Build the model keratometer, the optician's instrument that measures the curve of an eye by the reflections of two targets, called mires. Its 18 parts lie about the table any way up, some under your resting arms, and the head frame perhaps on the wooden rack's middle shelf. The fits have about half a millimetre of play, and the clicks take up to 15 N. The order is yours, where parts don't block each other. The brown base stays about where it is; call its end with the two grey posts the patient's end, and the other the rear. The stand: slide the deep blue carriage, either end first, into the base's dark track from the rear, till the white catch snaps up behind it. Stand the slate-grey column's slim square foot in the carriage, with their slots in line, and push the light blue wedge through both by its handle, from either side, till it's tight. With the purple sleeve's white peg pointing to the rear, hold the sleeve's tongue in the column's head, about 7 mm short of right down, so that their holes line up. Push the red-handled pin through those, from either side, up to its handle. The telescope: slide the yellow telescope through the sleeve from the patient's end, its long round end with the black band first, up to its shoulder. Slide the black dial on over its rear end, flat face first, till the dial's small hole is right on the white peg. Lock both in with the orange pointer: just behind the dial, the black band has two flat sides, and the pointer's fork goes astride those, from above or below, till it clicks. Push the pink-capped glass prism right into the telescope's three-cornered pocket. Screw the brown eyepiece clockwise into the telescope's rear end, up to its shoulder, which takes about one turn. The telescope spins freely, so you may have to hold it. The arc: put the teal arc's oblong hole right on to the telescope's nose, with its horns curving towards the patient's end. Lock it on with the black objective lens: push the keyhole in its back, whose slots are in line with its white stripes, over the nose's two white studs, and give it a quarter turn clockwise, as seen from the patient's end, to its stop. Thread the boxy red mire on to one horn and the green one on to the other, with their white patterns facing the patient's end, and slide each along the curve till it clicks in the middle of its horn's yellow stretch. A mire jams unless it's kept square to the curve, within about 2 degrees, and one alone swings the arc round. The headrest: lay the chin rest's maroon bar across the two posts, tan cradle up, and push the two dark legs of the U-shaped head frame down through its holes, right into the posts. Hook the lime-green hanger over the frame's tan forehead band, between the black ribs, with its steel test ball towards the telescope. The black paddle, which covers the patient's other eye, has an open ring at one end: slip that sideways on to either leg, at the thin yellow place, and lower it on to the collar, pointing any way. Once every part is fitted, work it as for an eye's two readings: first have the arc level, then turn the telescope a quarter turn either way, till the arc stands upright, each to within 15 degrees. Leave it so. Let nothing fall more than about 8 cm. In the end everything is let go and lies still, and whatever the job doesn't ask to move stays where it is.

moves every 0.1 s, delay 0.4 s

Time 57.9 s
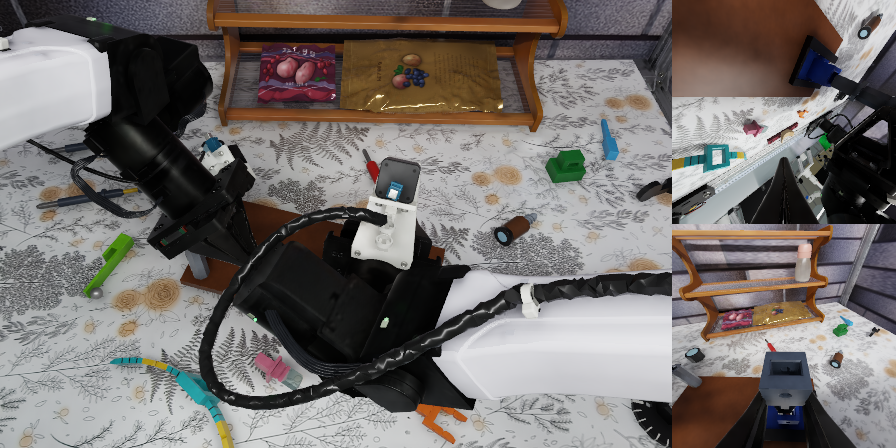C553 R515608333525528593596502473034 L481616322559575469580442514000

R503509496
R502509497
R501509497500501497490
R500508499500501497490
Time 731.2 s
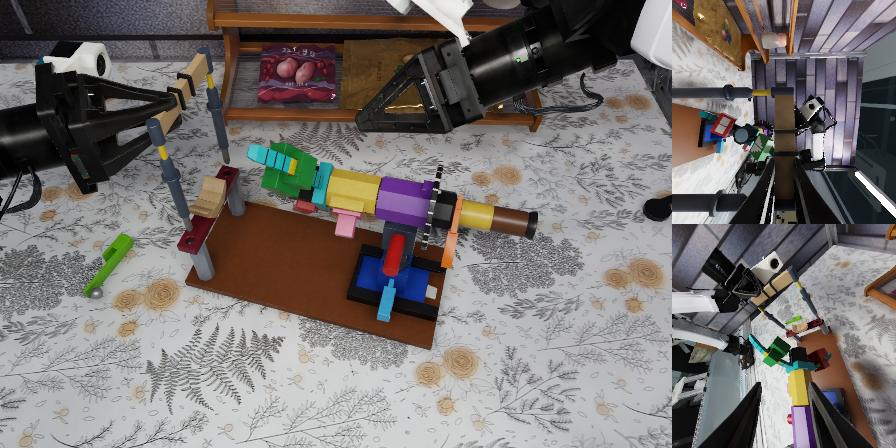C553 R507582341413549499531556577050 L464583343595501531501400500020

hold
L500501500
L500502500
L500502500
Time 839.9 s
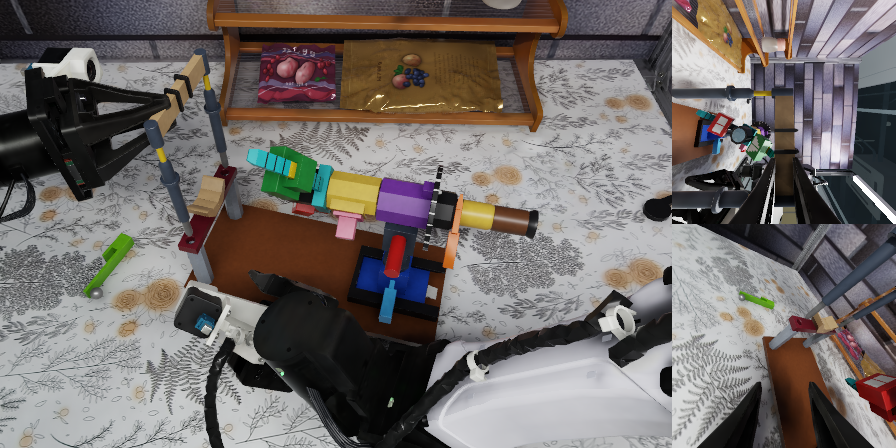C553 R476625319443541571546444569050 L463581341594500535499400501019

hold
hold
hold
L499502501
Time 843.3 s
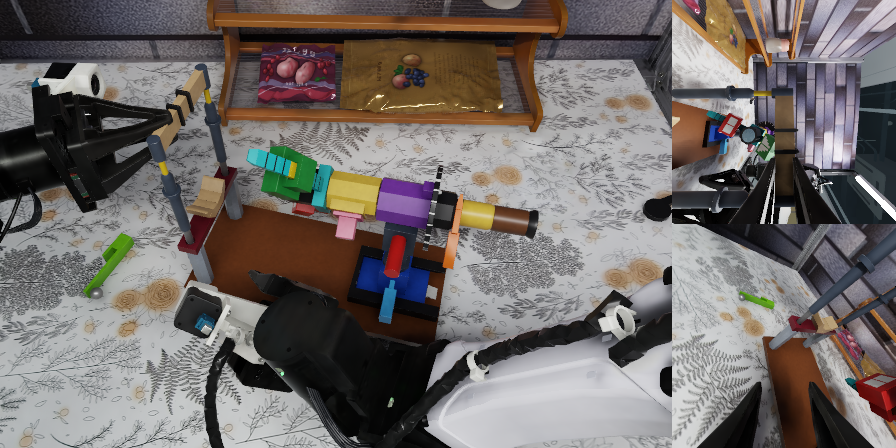C553 R476625319443541571546444569050 L462586341594500535500400501019

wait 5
L501501500
L501502500
L501502501
L501502500
L501502500
L501502500
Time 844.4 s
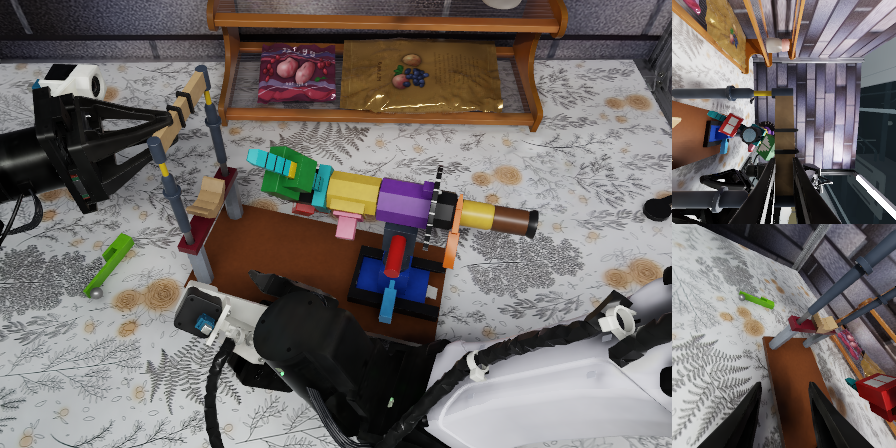C553 R476625319443541571546444569050 L462586341594500535500400501019

L501503500
L501504500
L501503500
L501502500
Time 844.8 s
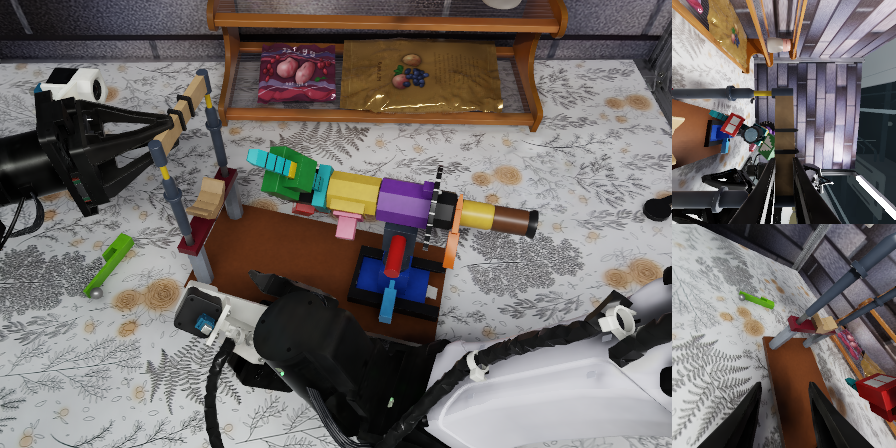C553 R476625319443541571546444569050 L462587341594500535500400501019

hold
hold
hold
hold
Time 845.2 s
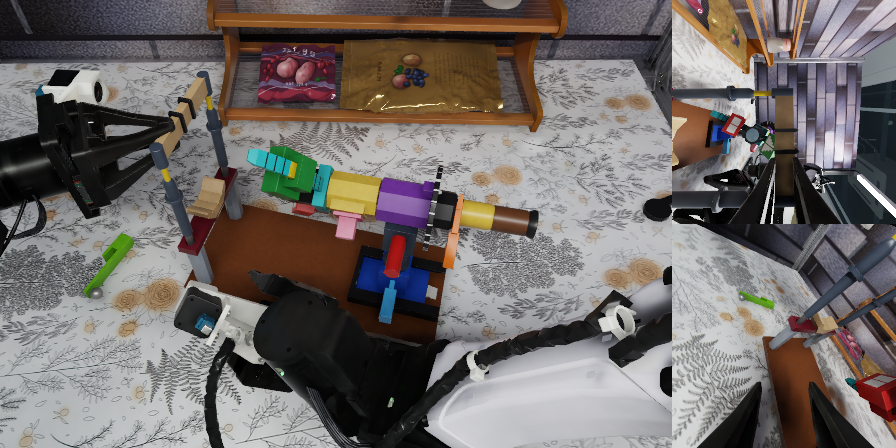C553 R476625319443541571546444569050 L462588341594500535500400500019

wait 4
L500502500
L500503500
L500505500
L500506500
L500507500
L500506499
L500505499
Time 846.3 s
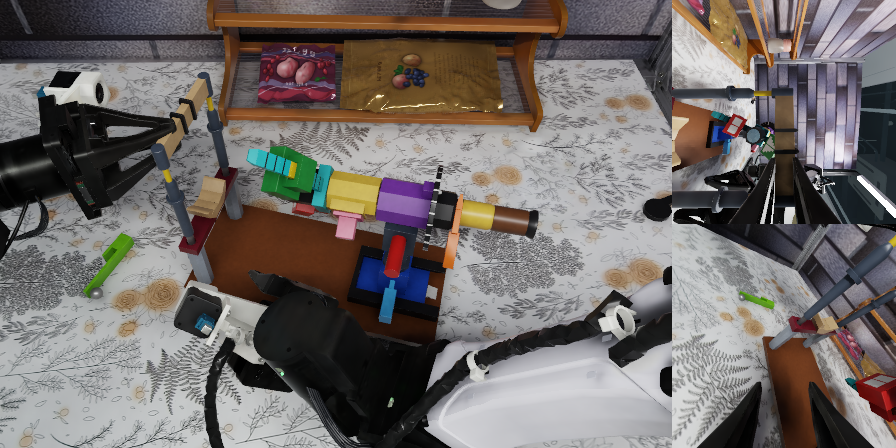C553 R476625319443541571546444569050 L463588341593500536500400501019

L500504499
L500504500
L500503500
L499502499
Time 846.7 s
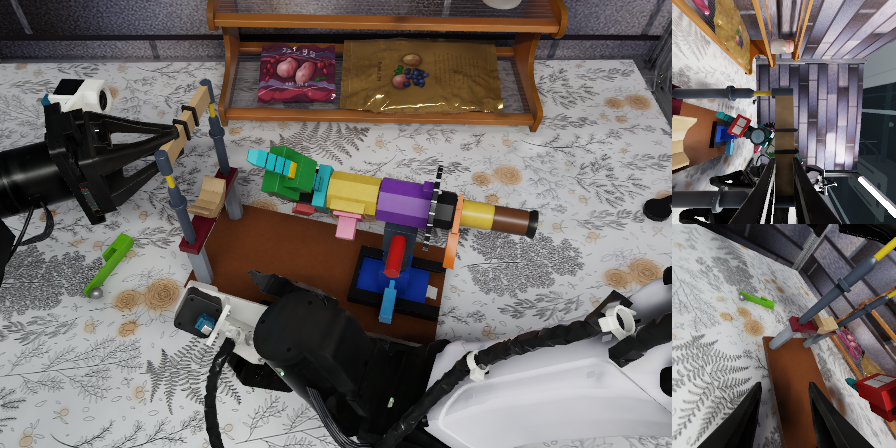C553 R476625319443541571546444569050 L463591342593500536500400501019

L499503499
L499502500
L500503500
L500503500
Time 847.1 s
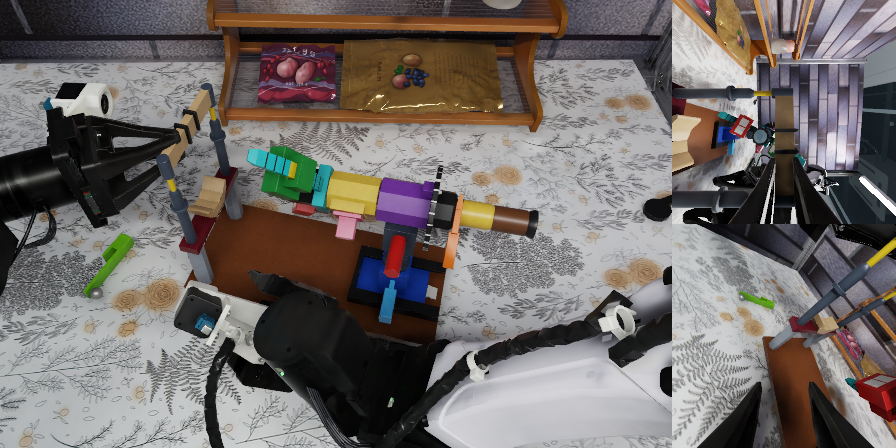C553 R476625319443541571546444569050 L463592341593500536500400501019

L500502500
L500502500
L500502500
L500502500
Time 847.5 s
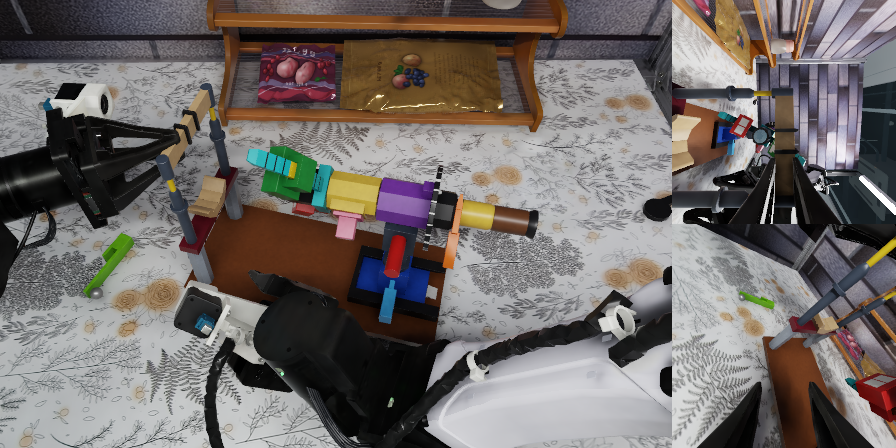C553 R476625319443541571546444569050 L463592341593500536500400500019

L500502500
L500502500
L500502500
L500502500
L500502500
L500502500
L500502500
L500502500
L500502500
L500502500
L500502500
R507489497502498499500 L500501500
R514478495504496499500 L500499500
R522467491506493499500 L500499500500500500522
R526460490508492499500 L500499500500500500522
R522468492507493499500 L500499500500500500519
R522477490507493497500 L500493500
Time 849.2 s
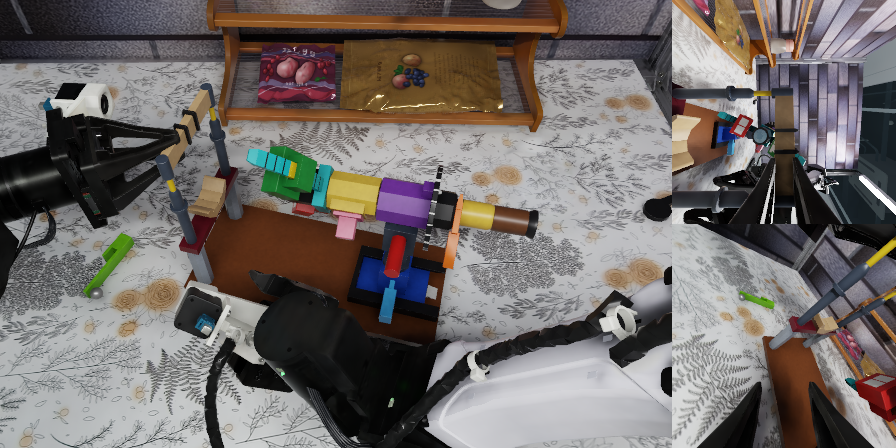C553 R476625319443541571546444569050 L463592341593500536500400500020

R524483488508492495500 L500490500503500500500
R520491490506494495500 L490490497503500500500
R511494495504496496500 L481491493503500500500
R503500498501497497500 L469491490503500500500
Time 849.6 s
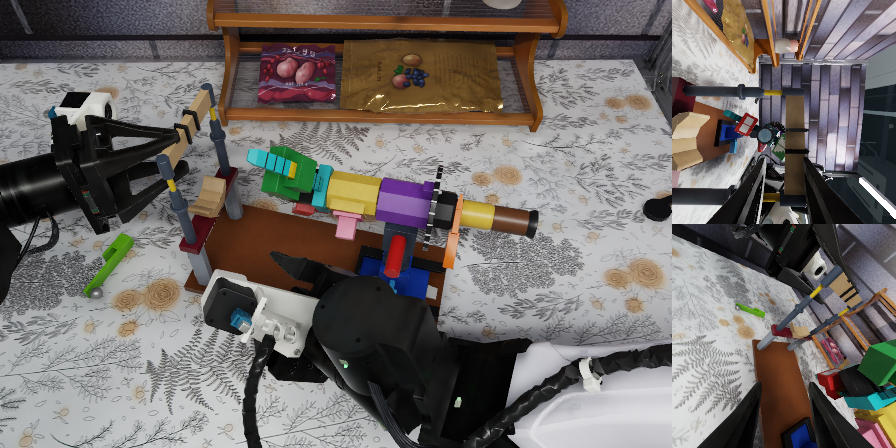C553 R483612317438534571544440567050 L463595341593501536500400503040

R502504499500498497500 L461492488503499500500
R502503500 L468493503503498501506
R502502500 L477492519503496503506
R502502500 L485492528503495504500
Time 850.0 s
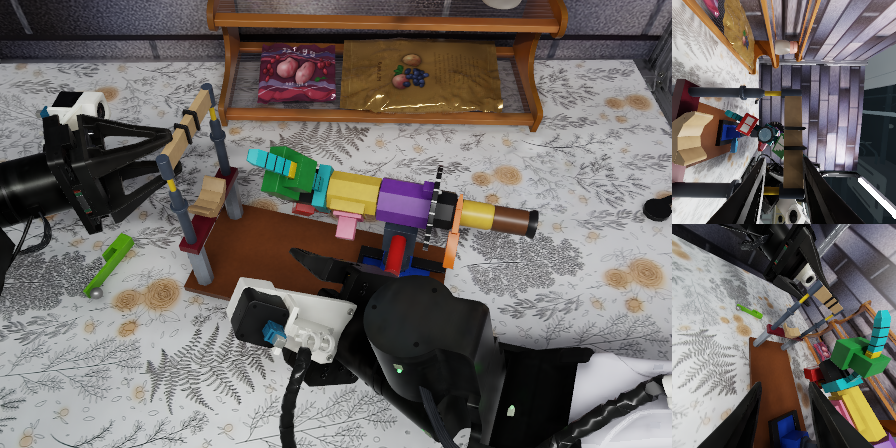C553 R488608314435531570540435565050 L459594341593501537500400503040

R502501499 L486496539502492506500
R502501499 L487503544500489507500
L488506541498489507500
L488510542498488509500
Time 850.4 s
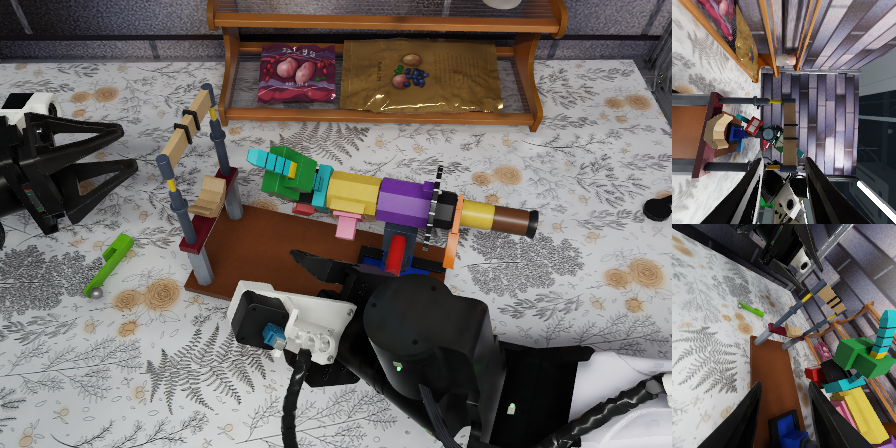C553 R488608314435532569538435566050 L449594342591501541500400503046

L490513543497488512500
L492511536498491511500
L492515536497491514500
L492520536496491517500
